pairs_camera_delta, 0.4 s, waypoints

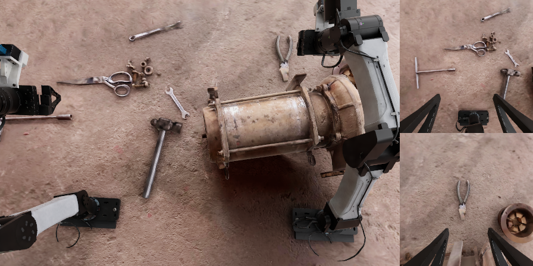R 334 -262 769, 3 -21 98, 100 1 -3, 67. L -403 -89 637, 5 -19 98, 100 5 -4, 95. Camera 882, -3 -24 -97

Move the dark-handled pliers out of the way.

R: position x=-14 y=-2 z=+133 rotation rx=-5.3 ry=+0.2 rz=+0.4 grip=-6 | L: position x=+0 y=+0 z=+0
